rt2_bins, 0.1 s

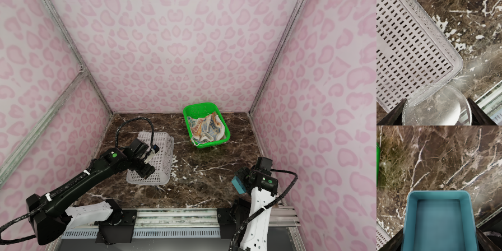R 137 -332 143, 38 4 -92, -77 -54 -34, 75. L 200 144 179, 28 -22 -93, -68 -73 -3, 75. Camera -120 -61 904, 63 0 -78, -1 -100 0

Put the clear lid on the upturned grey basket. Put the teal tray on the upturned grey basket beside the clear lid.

0 131 133 129 129 125 134 72 133 133 126 128 128 136 72
